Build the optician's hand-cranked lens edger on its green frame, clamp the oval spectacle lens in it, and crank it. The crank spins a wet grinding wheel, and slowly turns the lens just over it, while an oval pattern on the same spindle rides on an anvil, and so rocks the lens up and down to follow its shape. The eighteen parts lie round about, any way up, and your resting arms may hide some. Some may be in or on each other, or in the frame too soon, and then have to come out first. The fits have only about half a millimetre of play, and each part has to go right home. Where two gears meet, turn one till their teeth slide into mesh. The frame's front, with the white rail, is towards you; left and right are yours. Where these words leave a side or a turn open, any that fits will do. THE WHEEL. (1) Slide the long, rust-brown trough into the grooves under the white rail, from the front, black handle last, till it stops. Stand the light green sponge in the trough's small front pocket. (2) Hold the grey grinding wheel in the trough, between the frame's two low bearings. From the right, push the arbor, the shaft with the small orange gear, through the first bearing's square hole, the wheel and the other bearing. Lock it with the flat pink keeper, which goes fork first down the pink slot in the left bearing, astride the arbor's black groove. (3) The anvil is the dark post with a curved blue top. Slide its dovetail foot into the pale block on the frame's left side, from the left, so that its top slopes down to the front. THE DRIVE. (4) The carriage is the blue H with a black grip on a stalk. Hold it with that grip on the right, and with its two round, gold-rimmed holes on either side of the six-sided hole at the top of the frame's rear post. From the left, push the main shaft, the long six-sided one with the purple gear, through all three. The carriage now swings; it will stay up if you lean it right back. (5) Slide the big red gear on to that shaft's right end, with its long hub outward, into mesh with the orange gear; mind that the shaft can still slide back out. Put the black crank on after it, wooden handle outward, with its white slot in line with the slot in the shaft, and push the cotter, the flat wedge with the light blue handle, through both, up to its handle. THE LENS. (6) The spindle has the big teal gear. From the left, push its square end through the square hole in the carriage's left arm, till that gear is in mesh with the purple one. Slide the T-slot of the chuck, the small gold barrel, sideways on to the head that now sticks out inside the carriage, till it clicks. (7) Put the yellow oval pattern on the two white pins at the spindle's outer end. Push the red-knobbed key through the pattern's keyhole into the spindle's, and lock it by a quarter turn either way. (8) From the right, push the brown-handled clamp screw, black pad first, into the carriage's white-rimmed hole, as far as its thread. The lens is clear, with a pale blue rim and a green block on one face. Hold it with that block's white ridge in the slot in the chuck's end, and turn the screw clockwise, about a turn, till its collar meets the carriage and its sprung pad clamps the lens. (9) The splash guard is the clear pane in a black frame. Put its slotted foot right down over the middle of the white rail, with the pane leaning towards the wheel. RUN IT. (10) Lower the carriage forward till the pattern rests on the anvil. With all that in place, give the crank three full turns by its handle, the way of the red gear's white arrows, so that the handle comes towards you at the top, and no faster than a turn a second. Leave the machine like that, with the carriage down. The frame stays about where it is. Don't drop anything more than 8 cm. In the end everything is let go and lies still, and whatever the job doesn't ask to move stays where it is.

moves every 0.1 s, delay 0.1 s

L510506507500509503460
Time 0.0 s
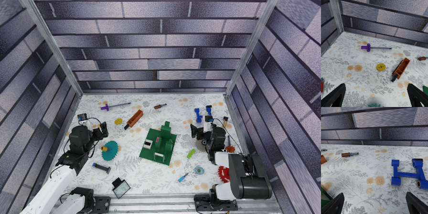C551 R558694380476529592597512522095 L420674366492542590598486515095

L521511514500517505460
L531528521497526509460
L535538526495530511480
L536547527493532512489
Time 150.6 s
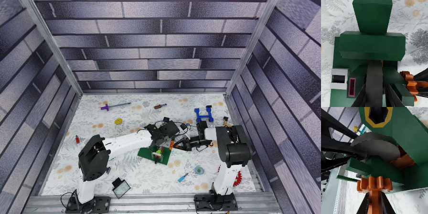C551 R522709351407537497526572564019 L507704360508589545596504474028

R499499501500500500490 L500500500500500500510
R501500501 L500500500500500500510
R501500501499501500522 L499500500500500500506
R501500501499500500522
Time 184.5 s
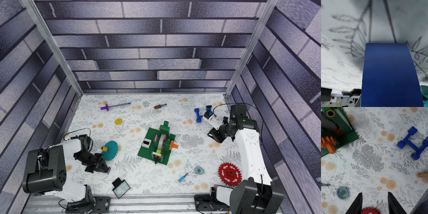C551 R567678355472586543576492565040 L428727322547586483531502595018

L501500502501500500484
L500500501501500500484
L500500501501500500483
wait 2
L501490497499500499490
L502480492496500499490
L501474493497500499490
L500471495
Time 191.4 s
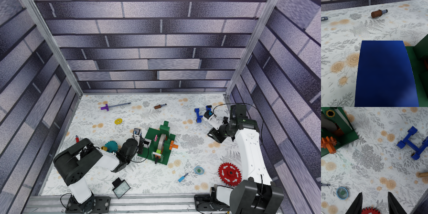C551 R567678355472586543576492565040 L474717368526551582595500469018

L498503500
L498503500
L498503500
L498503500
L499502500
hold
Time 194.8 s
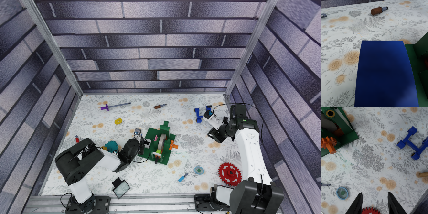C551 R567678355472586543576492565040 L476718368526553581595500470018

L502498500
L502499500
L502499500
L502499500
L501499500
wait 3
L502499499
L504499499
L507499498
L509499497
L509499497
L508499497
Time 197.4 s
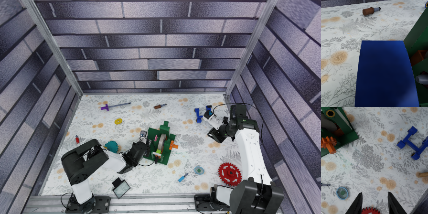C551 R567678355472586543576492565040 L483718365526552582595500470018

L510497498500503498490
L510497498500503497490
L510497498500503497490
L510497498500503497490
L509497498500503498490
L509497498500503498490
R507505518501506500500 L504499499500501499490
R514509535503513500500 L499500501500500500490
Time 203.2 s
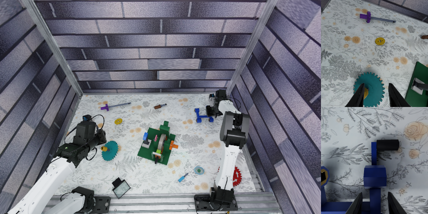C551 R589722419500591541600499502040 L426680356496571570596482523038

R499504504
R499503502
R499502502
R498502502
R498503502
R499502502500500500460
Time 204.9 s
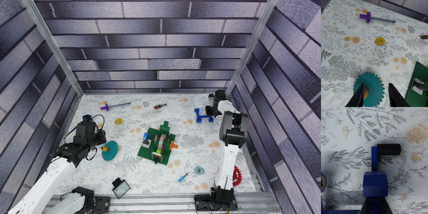C551 R589723419500592540600499502015 L426680356496571570596482523038

R500469500501500500490
R501466506505500499490
R502469508506500499490
R502470509507500499490
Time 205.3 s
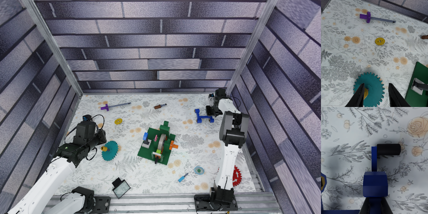C551 R588721417500593536600500502015 L426680356496571570596482523038

R502470510507500499490
R502471510507500499490
R502471510507500499490
R502471510507500499490
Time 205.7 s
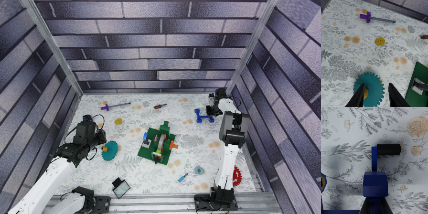C551 R588720417500593536600500502015 L426680356496571570596482523038

R501474508507500499490
R501477506506500499490
R501481504505500500490
R500486503503500500490
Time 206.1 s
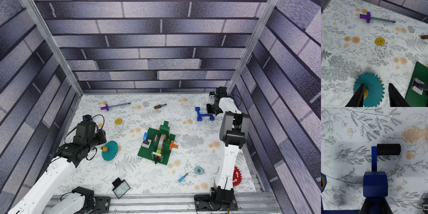C551 R589715419500592540600499502015 L426680356496571570596482523038

R500494502
hold
R500502500
R500502500
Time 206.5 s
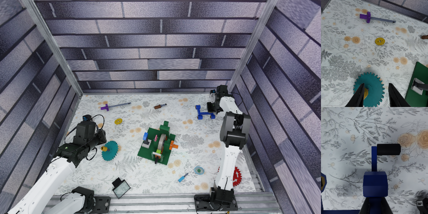C551 R589713420501591541600498502015 L426680356496571570596482523039

R500502500
R500502500
R499503500
R499504499
R499504499
R500504499
R499504499
R500504499
R499503499
R500503499
R500503499
R495491501507503499490
R489478502513506498490
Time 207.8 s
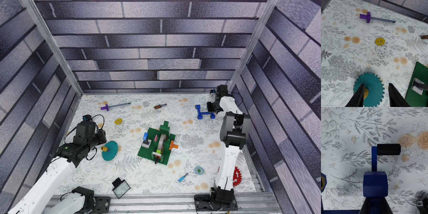C551 R589713420500591542600499502015 L426680356496571570596482523039

R477461493520508497490
R467439490526509496490
R462425489530510495490
R463422490533512494490
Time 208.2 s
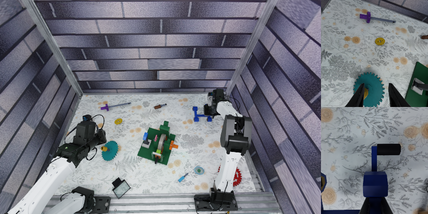C551 R578705411504585552600498496015 L426680356496571570596482523039

R466430487532514494490
R468441482530515495490
R470445480529516495490
R470444479530516495490
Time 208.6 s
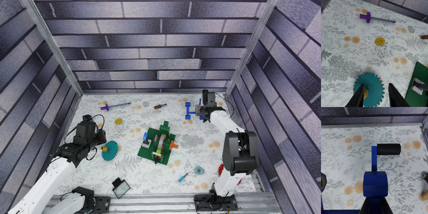C551 R562689402510571570599496490015 L426680356496571570596482523039

R472439479532517495490
R473435478533518496490
R474431478535519497490
R475429477537520498490
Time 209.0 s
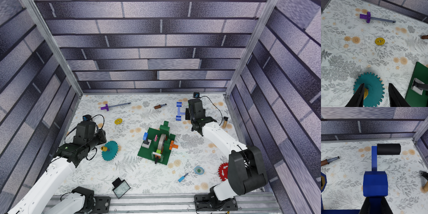C551 R547675393517552584599494484015 L426680356496571570596482523039

R472435474539521501490
R470441471540521504490
R472463470537520506490
R476480471534519507490
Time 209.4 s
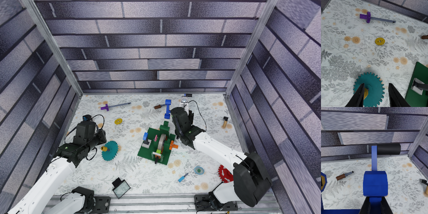C551 R529663383521525594598498478015 L426680356496571570596482523039

R483498476528517506490
R487510480521515504490
R493513484516512504490
R498511488513510505490
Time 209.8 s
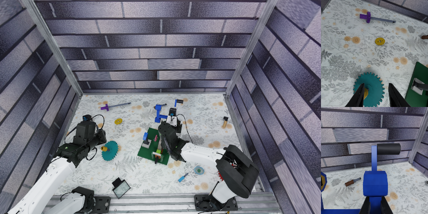C551 R519669377526509596597499474015 L426680356496571570596482523039

R505510491509509505490
R510511493505508503490
R511506494504507503490
R511502495504507503490
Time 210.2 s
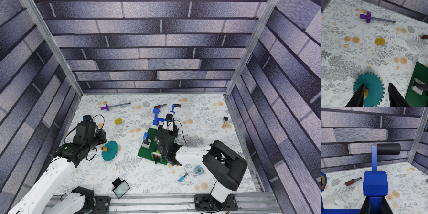C551 R518673376528505596596500472015 L426680356496571570596482523039

R510501495504506503490
R509501495503506502490
R509501495503506502490
R509502495503506502490
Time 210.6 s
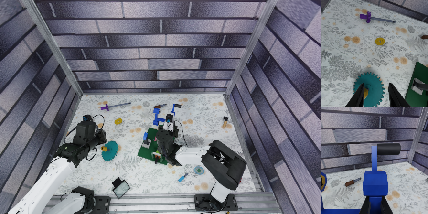C551 R518673376529504596596501471015 L426680356496571570596482523039

R508501495502505502490
R505500497502503502490
R502497498502501502490
R500497499
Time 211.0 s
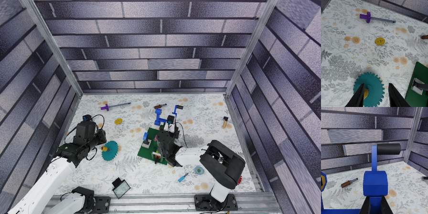C551 R520674375533503594594503467015 L426680356496571570596482523039

R500499500
hold
hold
hold
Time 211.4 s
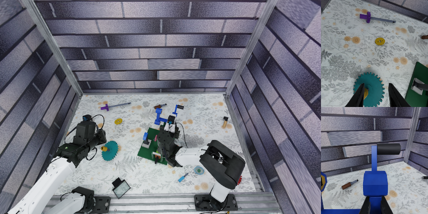C551 R521673375533502594594504467015 L426680356496571570596482523039

R499502501
R499504501
R498506501
R499508501
R499507501
R499504501
R499501501
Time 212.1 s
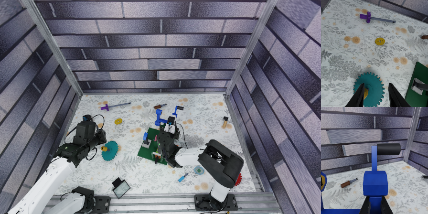C551 R521675375533503594594503467015 L426680356496571570596482523039

hold
hold
R499501501
hold
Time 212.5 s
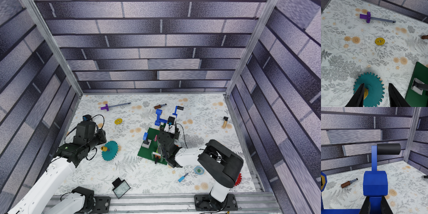C551 R521675375533502594594503467015 L426680356496571570596482523039

hold
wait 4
R500501500
hold
R500501501
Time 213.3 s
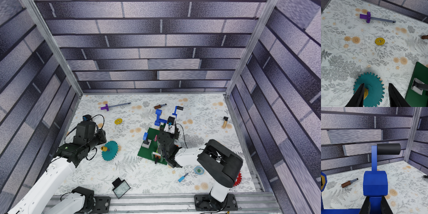C551 R520676375533502594594503467015 L426680356496571570596482523039

hold
R500501500
hold
hold
hold
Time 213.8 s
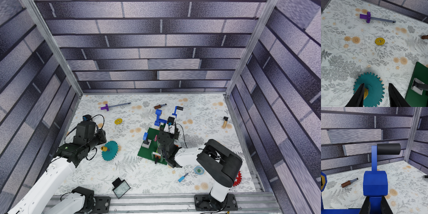C551 R520676375533502594594503467015 L426680356496571570596482523039

R500501500
R500502500
R500503500
R500506500
R500508500499500499490
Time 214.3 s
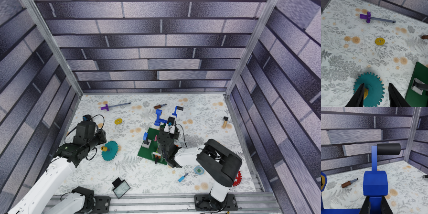C551 R520676375533502594594504467015 L426680356496571570596482523039

R500508500
R499508500498499498490
R499507500498499498490
R499503500
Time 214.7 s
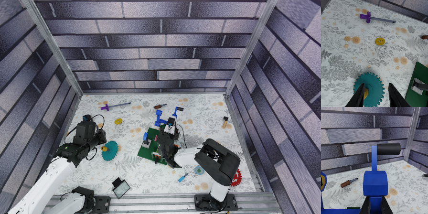C551 R520678375533502594594503467015 L426680356496571570596482523039

hold
R500503500
R500505500
R500507500
R500509500
R500508500
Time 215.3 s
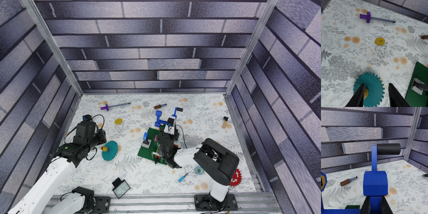C551 R520680375533503594594501467015 L426680356496571570596482523039

R500507500
R500504500
R500502500502500503490
R500501500502500503490
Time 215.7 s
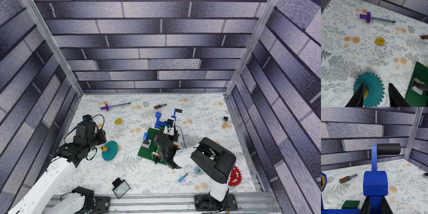C551 R520682375533503594595500467015 L426680356496571570596482523039

R500501500502500503490
R500501500
R500502500
hold
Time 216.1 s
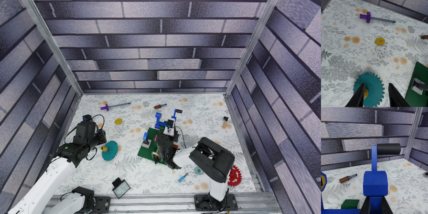C551 R520683375533503594594501467015 L426680356496571570596482523039

hold
hold
hold
hold
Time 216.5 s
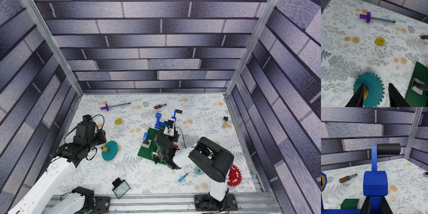C551 R520683375533503594594502467015 L426680356496571570596482523039

hold
hold
L505497518507511506494
L510494536513521512494
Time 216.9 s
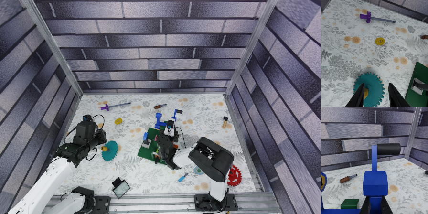C551 R520683375533503594594503467015 L426680357497570571596482522037

L510502553516531520500
L509514561515537526500
L507523563514539528500
L508524563514540529500
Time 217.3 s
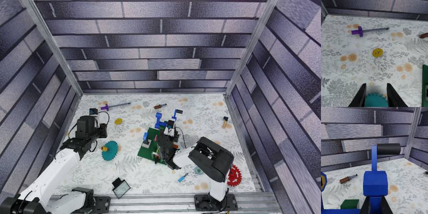C551 R520683375533502594594503467015 L425685374502564577600501496033

L509524561514541528500
L510523559513542528500
L509518561513542526500
L509514562514542525500
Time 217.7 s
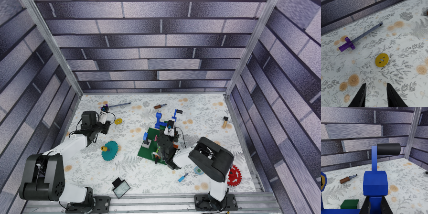C551 R520683375533502594594503467015 L424699391514564575589526462033

L509516561514542525500
L509522557512541524500
L508526552510539522500
L507527547508537520500
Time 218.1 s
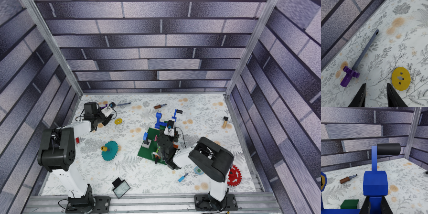C551 R520683375533502594594503467015 L424706412526561575562549439033

L507526539505533518500
L507526532503529515500
L507524524501525512500
L507524519500521509500
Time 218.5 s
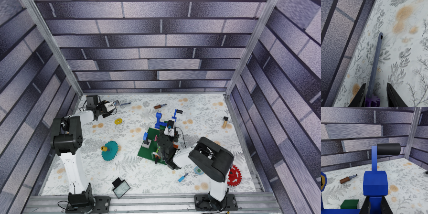C551 R520683375533502594594503467015 L423711428533561572534563431033

L506521513499516506500
L506518510498512503500
L506516502497509501500
L506514497497506499500
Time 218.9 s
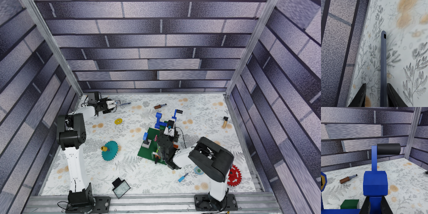C551 R520683375533502594594503467015 L423714435536561570522568430033

L506514493496505498500
L506514492496504497500
L506514492496504497500
L506514492495504497500
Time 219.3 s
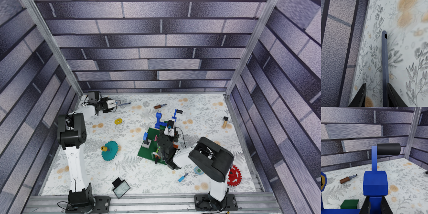C551 R520683375533502594594503467015 L423714435537561570521568430033

L505513493495503498500
L504511494496502498500
L502505497
hold
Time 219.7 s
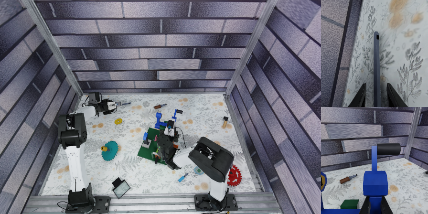C551 R520683375533502594594503467015 L424717433540563566520564426033

hold
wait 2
L503503506
L507508511500499501500
L509511514
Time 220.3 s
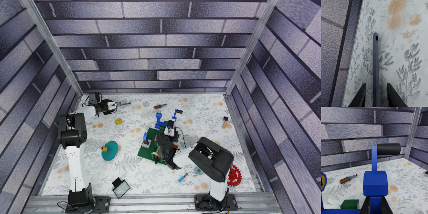C551 R520683375533502594594503467015 L424718434540563566520564426033

L509512514
L508508510
L509504510
L508502511
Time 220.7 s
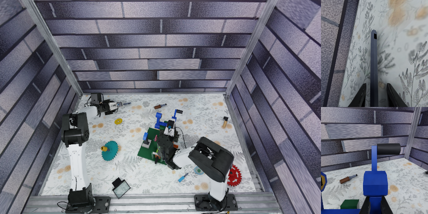C551 R520683375533502594594503467015 L425722436541564565520564425033

L507502512
L507503510
L507504509
L508504509
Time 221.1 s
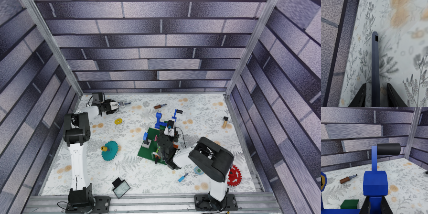C551 R520683375533502594594503467015 L427723438541564566520564426033

L507503510
L506501508
L505501506
L504501504
